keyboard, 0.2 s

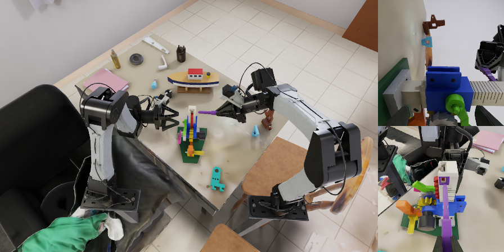R 106 659 467, -87 50 6, 6 -2 100, 10. L -57 768 513, 100 1 -6, 1 -100 -2, 69. Camera 857, 0 85 53, 100 1 0

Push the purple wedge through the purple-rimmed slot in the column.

R> x10 L> a1
